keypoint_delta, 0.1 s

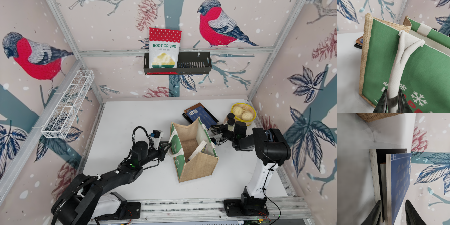R 273 852 569, -62 39 68, -18 -92 35, 32. L -13 732 396, 76 25 61, 65 -31 -69, 14. Camera 899, -1 77 64, 100 2 0

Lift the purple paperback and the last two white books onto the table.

R512475485499518478495515491 L500500500497501503503498497
